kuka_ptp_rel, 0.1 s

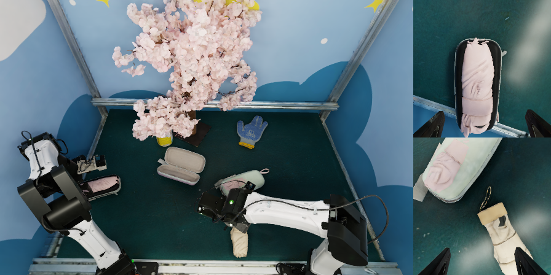R joints 72 98 69 -61 25 102, 180 -54 88, 39 -17 -91, -54 -84 -8, 75. L joints 40 109 90 -75 14 109, 286 484 103, 9 -25 -96, -93 -37 1, 91. Camera -113 63 885, 62 -2 -79, 0 -100 2

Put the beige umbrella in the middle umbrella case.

R: PTP_REL {A1 1.30, A2 0.17, A3 0.04, A4 -0.86, A5 0.34, A6 0.04}
R: GRIP(75.7)
L: PTP_REL {A1 -0.09, A2 0.12, A3 0.05, A4 -0.04, A5 0.00, A6 -0.10}
L: GRIP(90.6)
